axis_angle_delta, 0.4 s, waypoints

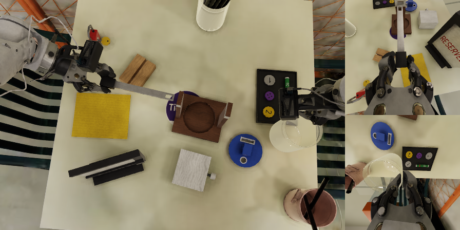R 422 -333 167, 0 25 -97, 100 3 1, 4. L 470 168 147, -14 -81 -57, -98 18 0, 28. Camera 215 -20 915, 23 2 -97, 7 -100 0

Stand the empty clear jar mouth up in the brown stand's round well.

right position: 10.5 11.2 1.3; rotation: 0.09 -1.00 -0.04 4.9; gripper: 0.0
left position: 0.0 0.0 0.0; rotation: 0.74 0.25 -0.62 0.1; gripper: 0.0
